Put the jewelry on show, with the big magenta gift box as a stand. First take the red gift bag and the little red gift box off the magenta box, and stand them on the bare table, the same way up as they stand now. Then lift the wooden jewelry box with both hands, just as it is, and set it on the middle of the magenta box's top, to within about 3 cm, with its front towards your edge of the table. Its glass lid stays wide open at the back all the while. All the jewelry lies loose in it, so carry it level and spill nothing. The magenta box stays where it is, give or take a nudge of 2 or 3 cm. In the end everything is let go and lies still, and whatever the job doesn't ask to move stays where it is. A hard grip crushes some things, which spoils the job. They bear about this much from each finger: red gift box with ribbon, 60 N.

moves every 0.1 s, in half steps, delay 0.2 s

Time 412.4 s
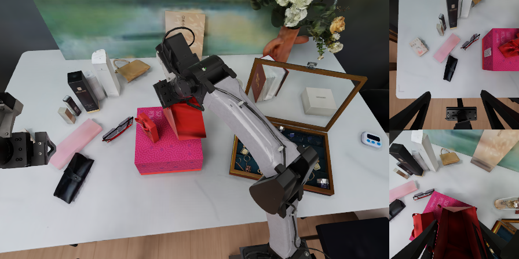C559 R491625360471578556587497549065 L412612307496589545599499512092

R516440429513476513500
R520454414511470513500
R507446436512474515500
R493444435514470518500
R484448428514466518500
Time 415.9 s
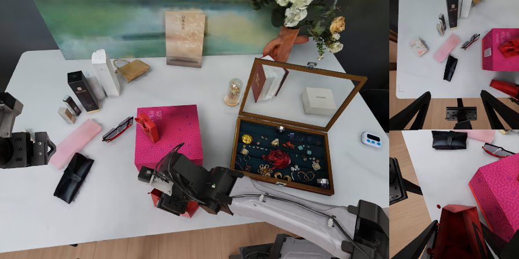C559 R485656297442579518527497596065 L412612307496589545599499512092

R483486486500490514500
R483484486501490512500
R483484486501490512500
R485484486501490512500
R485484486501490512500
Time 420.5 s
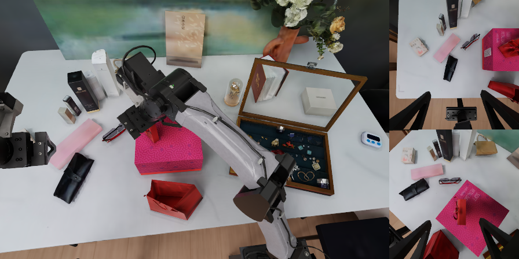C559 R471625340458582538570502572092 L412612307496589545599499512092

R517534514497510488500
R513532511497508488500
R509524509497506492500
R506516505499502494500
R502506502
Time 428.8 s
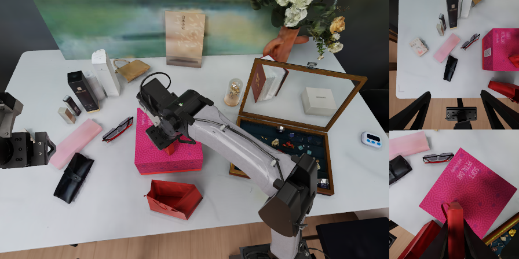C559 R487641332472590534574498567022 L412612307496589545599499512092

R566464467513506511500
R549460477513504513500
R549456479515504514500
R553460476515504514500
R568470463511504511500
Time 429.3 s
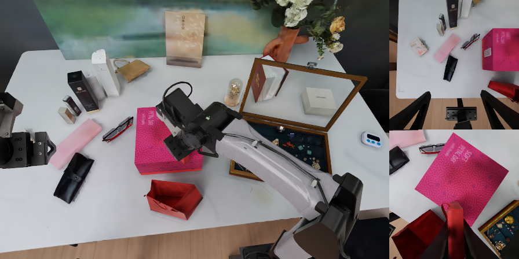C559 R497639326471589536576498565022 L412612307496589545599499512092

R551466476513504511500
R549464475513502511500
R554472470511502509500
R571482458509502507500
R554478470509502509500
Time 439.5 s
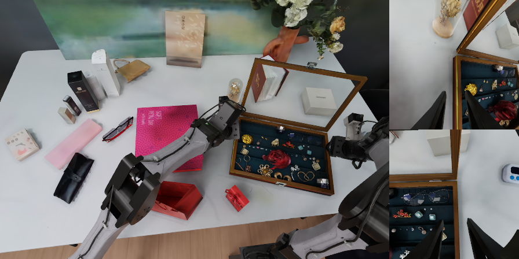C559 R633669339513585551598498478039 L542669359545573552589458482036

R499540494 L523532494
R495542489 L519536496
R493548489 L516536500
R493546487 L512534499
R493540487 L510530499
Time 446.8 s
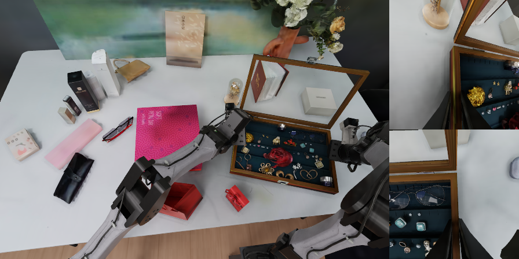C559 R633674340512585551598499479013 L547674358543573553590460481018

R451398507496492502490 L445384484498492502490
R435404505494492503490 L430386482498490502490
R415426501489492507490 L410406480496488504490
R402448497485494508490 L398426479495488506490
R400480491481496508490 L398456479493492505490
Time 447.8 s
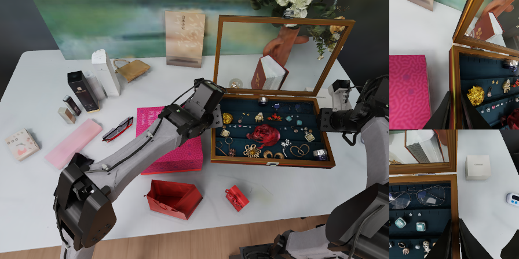C559 R605641350504581559600499495013 L518642354536572559591459494019

R428534482482506502490 L426516498500500502490
R428540482482508502490 L426518500
R434544479482508502490 L432522500500502504490
R432546480482508502490 L429524502
R431546484482508500490 L427524504502502504490
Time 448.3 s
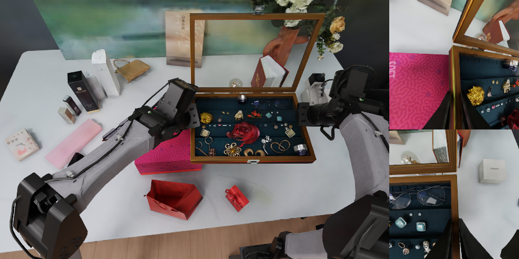C559 R588639353501581558600498500013 L500640352534572560591458499019

R435546485484508500490 L431524504
R433544486484508500490 L427522506502502502490
R433544488484508498490 L429522508502502502490
R437544489484508498490 L433522509
R436544493484508498490 L430524510502502502490
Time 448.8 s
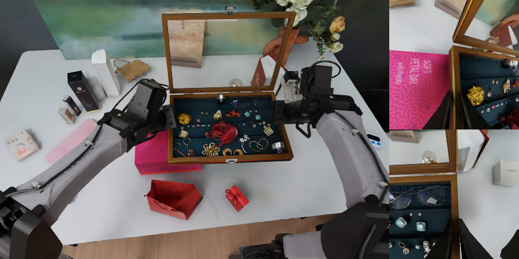C559 R571639355498582557600499504013 L484640351531573561591459503019

R434544497484506496490 L428524510502500502490
R437546501484506496490 L432526511
R433546505482504496490 L426528512500498500490
R431546508483504494490 L424528514
R435546507483504494490 L428530514500500500490
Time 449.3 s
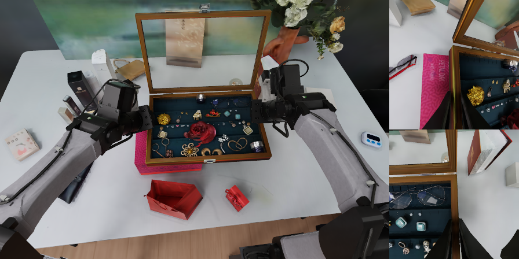C559 R555639356496581558600500507013 L467639350529573562591459505019

R433546505483506494490 L428530512500500500490
R433548503483506492490 L428532510498500500490
R437548501481506492490 L430534510
R440558499481506492490 L432542511496502500490
R446566494479508490490 L441552507496502498490
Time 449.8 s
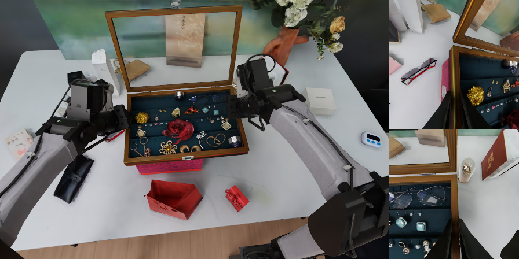C559 R537638360492580559599501512013 L450638349525572565591459509019

R457572491479508490490 L449558506494504497490
R471570491479508490490 L463556508494504497490
R491572491481510490490 L483558512496506500490
R505574491483510488490 L496562514496508498490
R511576491485512488490 L504566517498508498490
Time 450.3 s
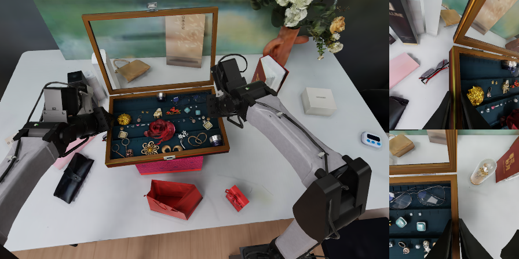C559 R525641361490581557599501514013 L439641348523572565590459513019

R513580489485512490490 L504566515496508500490
R513586489483510490490 L505568513496508502490
R513588487483510490490 L505570511494508501490
R513588487481510490490 L505570511494508501490
R513590487481512490490 L505572511494508501490
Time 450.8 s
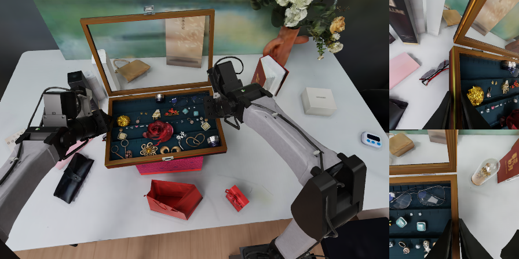C559 R524644362491581558599501515013 L438644349524570567590458513019

R514586485481512490490 L505568511492510501490
R516584484481512490490 L507564511492510501490
R518580484481512490490 L507560511492510501490
R518578484481512490490 L509560511492510501490
R520578482481512490490 L511562509490510501490
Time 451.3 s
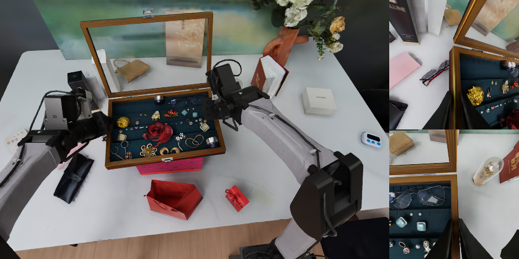C559 R523645362490580559599501515013 L437645349523570568590458513019

R520580482479512490490 L511562509490510501490
R520574482481512490490 L511560507490510501490
R520560484483510488490 L513552508492510499490
R520536486489508489490 L513532508496508500490
R517514490495504491490 L511512507500506500490
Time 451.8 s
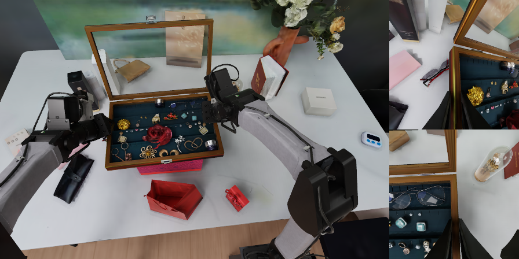C559 R523653361492584554599502512013 L437651349524572565590459513019

R517514490495502491490 L508512503
R515514490495502491490 L506510499
R513512489495500491490 L506510497
R511512489495500491490 L507510495
R513512491495500491490 L505510494
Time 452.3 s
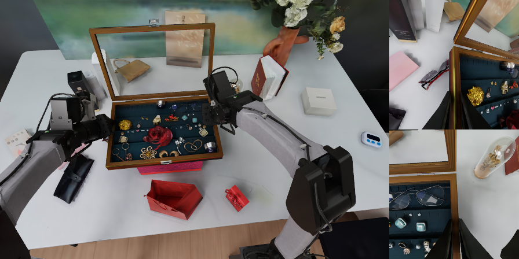C559 R524653361493584554599502510013 L437652351525571566590459511019

R511510491495500493490 L505508492494502499490
R511510491495500493490 L505508492
R511510491495500493490 L505508492
R509510491495498493490 L505508492
R509510491495498493490 L505508492
R509510491495498493490 L505508492
R507510491495498493490 L505508492
R505508492496498496490 L503508492
R505508494496498496490 L503508494
R505506494 L503508494
R505506494 L503506492
R503506494 L503506492
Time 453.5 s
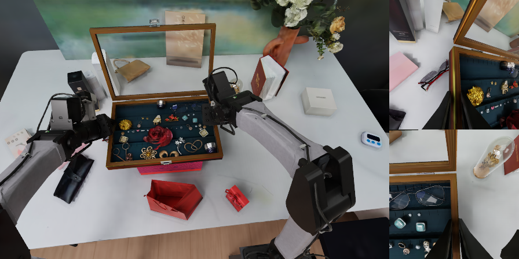C559 R524653361494584554599500510013 L437652351525571566591459510019

R503506494 L503506492
R503506494 L503506492
R503506494 L501506492
R502506496 L501506494
R502506496 L501506494
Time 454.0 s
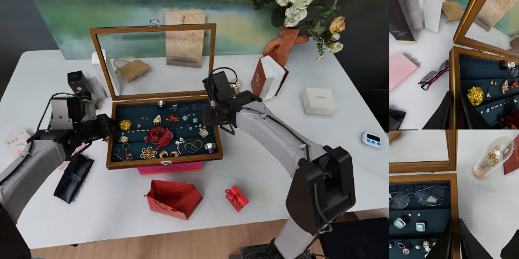C559 R524653361494584554599500510013 L437652351525571566591459509019

R500506496 L501506494
R500506496 L501506494
R500504496 L500506496
R500506496 L500506496
R500506496 L500506496
R500504496 L500506496
R500504496 L500504496
R500504496 L500506496
R500504496 L500504496
R500504496498500500521 L500504496498498498519
R500504496498500500521 L500504496498498498519
R498502498498502502517 L498504496498498500517
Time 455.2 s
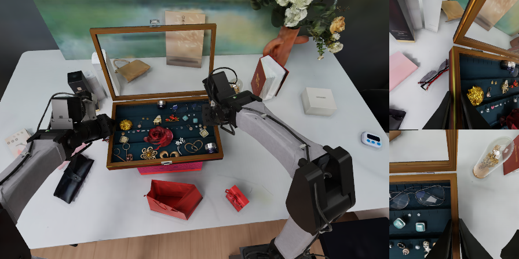C559 R525654360495584554599499511016 L437652351526571565591459509021

R487494509503502508500 L484512496497496508500
R487494509503504510500 L484512496499496508500
R487494509503504510500 L484512496499496508500
R487484509503504510500 L480504496497496508500
R487474509503504510500 L476494495497496508500
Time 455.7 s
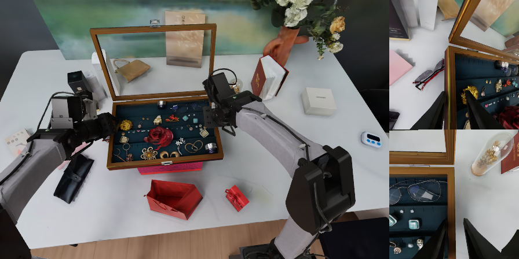C559 R526655359498586552599495512033 L439651351529570565589455509037

R487456509503504510500 L470476495497496508500
R485436512507504511500 L462460494499496508500
R483410512511502513500 L451438490501496508500
R483388510513502513500 L441422487505496511500
R485378504517504514500 L438414475507494511500
R486376496519504514500 L434424460505492513500
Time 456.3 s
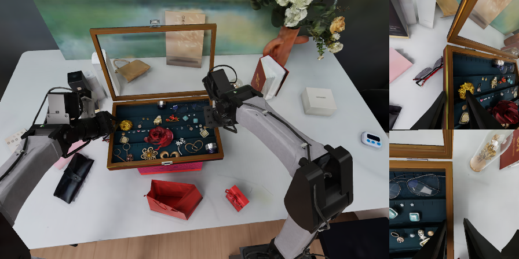C559 R527652356500589546599493513033 L439647349532572562588454508038

R489394493519506514500 L440450457500492514500
R487398492520504516500 L444468464496492514500
R482402502524504517500 L450486478496492514500
R481404512528504519500 L453496489498490514500
R480408520530504519500 L454498495500490514500
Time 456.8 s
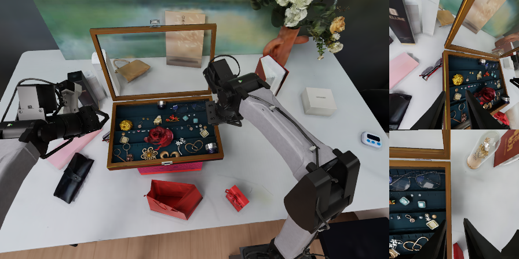C559 R529644352502591541599492513033 L436633344534570563588452506038

R479410524532506520500 L456496499502490514500
R477410526532506522500 L456494501502488514500
R477410526532506522500 L453494503504488515500
R479418524530504519500 L457494503504488515500
R483440522525502515500 L467496504503490512500
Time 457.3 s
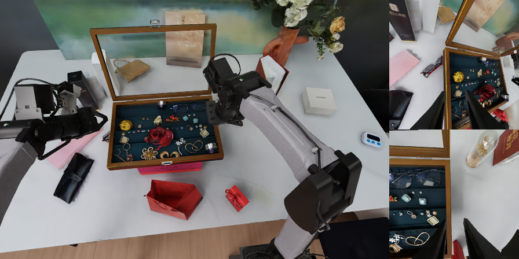C559 R528640352501590543599493512033 L434633342533571562588453507038

R486468521517502510500 L479500504501494510500
R488492521509500505500 L487502505501496506500
R490502515 L494502503
R495506511
R497508506
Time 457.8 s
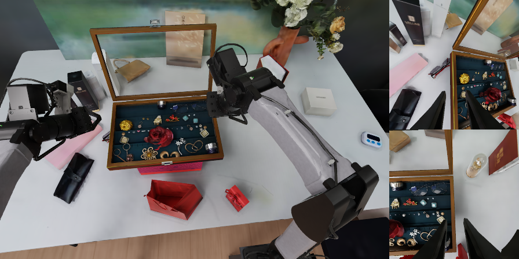C559 R526631354496585552599499510033 L430633342527572564590458510038

R500510504
R500512500
R500512500
R500512500
R502512500
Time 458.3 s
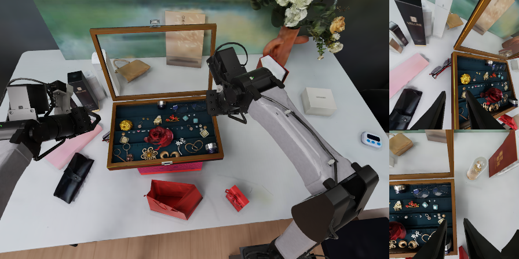C559 R526631355495584553600499510033 L430633342526572565590458510038

R500512500
R500510500
R502510498
R502506498
R502502498
R502502498
hold
hold
L502504498
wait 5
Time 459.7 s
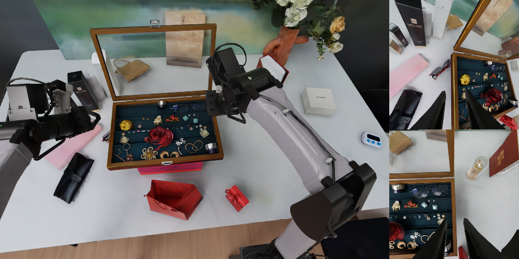C559 R526632355496585553599499510033 L430633343526571565590458510038

hold
hold
hold
hold
hold
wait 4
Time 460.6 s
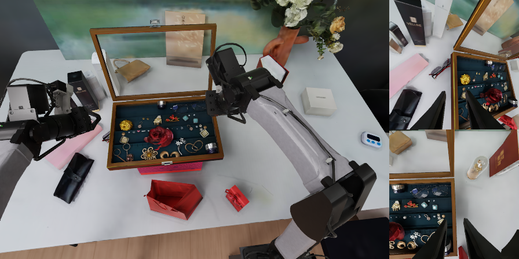C559 R526632355496585553599499510033 L430633343526571565590458510038

hold
hold
hold
hold
hold
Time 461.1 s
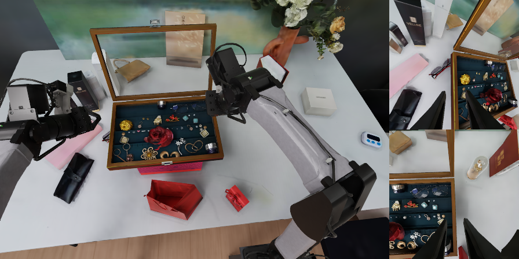C559 R526632355496585553599499510033 L430633343527571565590458510038

done
